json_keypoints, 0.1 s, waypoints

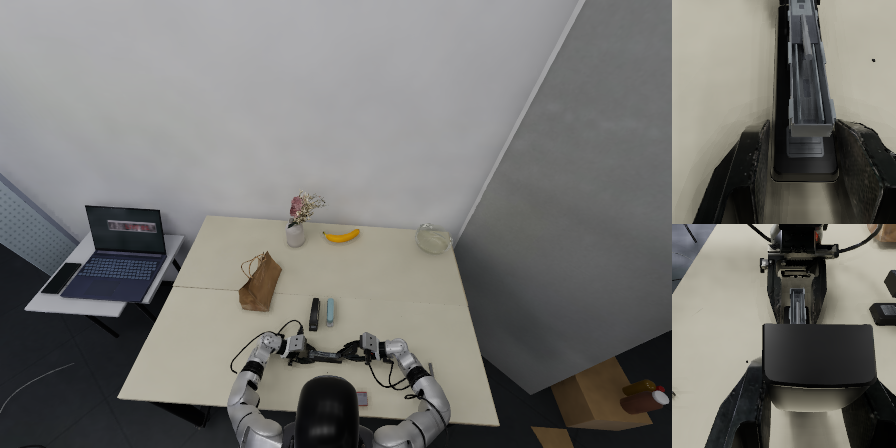R 278 -47 78, 1 95 -32, 100 0 1, 28. L 280 69 9, -2 -86 -50, -100 2 1, 31. Camera -59 -4 1057, 68 2 -74, 5 -100 2
{"right": {"points": [276.5, -160.5, 116.8, 253.8, -46.8, 77.7, 301.4, -47.0, 78.3]}, "left": {"points": [283.2, 173.0, 68.9, 254.4, 69.8, 8.9, 305.9, 68.7, 8.3]}}

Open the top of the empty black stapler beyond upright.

{"right": {"points": [273.6, -177.9, 95.4, 256.0, -65.0, 53.2, 297.4, -66.2, 53.0]}, "left": {"points": [284.2, 174.4, 68.8, 271.1, 70.9, 8.8, 291.0, 70.4, 8.6]}}
